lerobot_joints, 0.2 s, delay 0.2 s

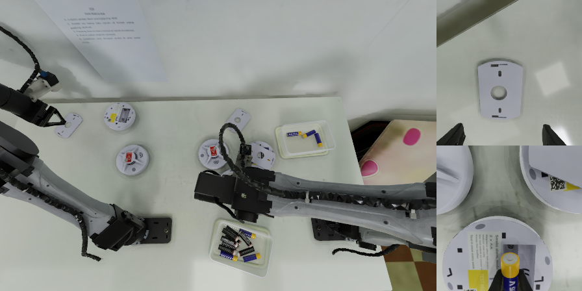R joints 77 106 75 -57 15 85, 119 12 54, 25 -4 -97, -15 -99 0, 13. L joints 43 127 111 -72 8 70, 339 591 76, 12 -7 -99, -46 -89 1, 71. Camera 43 73 624, 33 -1 -94, -2 -100 0
{"right_j1.pos": 76.6, "right_j2.pos": 106.3, "right_j3.pos": 74.8, "right_j4.pos": -57.2, "right_j5.pos": 14.7, "right_j6.pos": 85.1, "right_grip.pos": 14, "left_j1.pos": 42.7, "left_j2.pos": 127.1, "left_j3.pos": 111.5, "left_j4.pos": -72.2, "left_j5.pos": 7.7, "left_j6.pos": 69.8, "left_grip.pos": 77}

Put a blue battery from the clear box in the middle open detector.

{"right_j1.pos": 76.7, "right_j2.pos": 106.6, "right_j3.pos": 75.1, "right_j4.pos": -57.2, "right_j5.pos": 14.7, "right_j6.pos": 86.3, "right_grip.pos": 9, "left_j1.pos": 42.7, "left_j2.pos": 127.1, "left_j3.pos": 111.5, "left_j4.pos": -72.2, "left_j5.pos": 7.7, "left_j6.pos": 69.8, "left_grip.pos": 77}
